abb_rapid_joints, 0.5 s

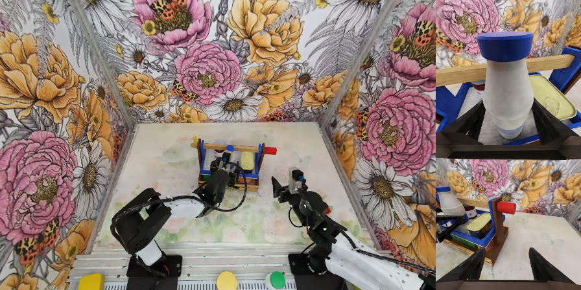R joints 35 38 14 14 21 4, 272 -189 190, 96 23 -17, 23 -97 1, 72. L joints -49 94 42 40 -31 -6, 358 19 176, 93 -31 -18, -31 -95 -1, 73. Camera -126 71 889, 63 -1 -78, -1 -100 0
T_ROB_R: MoveAbsJ [35.3,38.3,14.3,14.1,21.2,3.6], vmax, fine, tool0;
T_ROB_R: g_MoveTo 72.5;
T_ROB_L: MoveAbsJ [-49.4,94.0,41.9,40.1,-30.9,-5.8], vmax, fine, tool0;
T_ROB_L: g_MoveTo 73.2;

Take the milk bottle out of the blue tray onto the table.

T_ROB_R: MoveAbsJ [35.3,38.8,14.2,14.2,21.2,3.6], vmax, fine, tool0;
T_ROB_R: g_MoveTo 72.2;
T_ROB_L: MoveAbsJ [-48.4,95.6,42.4,42.6,-29.1,-4.9], vmax, fine, tool0;
T_ROB_L: g_MoveTo 72.2;
